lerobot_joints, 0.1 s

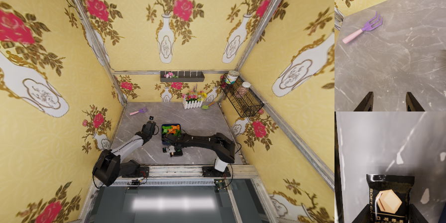R joints 63 102 65 -48 -6 -33, 132 -4 36, -5 12 -99, 99 12 -4, 45. L joints -28 72 38 -13 -31 -3, 328 228 129, 77 18 -61, -5 -94 -33, 44. Camera -130 55 882, 64 1 -77, 0 -100 -1
{"right_j1.pos": 63.2, "right_j2.pos": 102.1, "right_j3.pos": 65.3, "right_j4.pos": -48.1, "right_j5.pos": -6.4, "right_j6.pos": -33.0, "right_grip.pos": 48, "left_j1.pos": -28.5, "left_j2.pos": 71.6, "left_j3.pos": 38.4, "left_j4.pos": -12.6, "left_j5.pos": -31.2, "left_j6.pos": -3.3, "left_grip.pos": 47}

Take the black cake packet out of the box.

{"right_j1.pos": 64.0, "right_j2.pos": 103.4, "right_j3.pos": 62.4, "right_j4.pos": -41.9, "right_j5.pos": -4.7, "right_j6.pos": -32.4, "right_grip.pos": 46, "left_j1.pos": -30.9, "left_j2.pos": 77.1, "left_j3.pos": 47.6, "left_j4.pos": -26.6, "left_j5.pos": -28.4, "left_j6.pos": 2.3, "left_grip.pos": 47}
